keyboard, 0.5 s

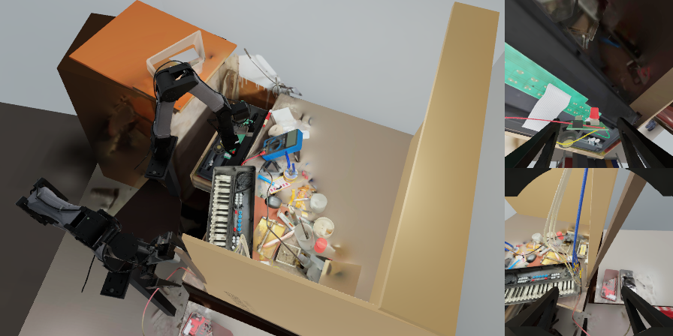R -187 949 271, 83 53 -14, -17 -1 -99, 92. L -93 1309 894, 12 98 -16, 33 -19 -93, 81. Camera 1355, 0 86 52, 100 0 0

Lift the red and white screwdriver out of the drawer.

L> d53 r69 w55 i7 q20 j1 x14
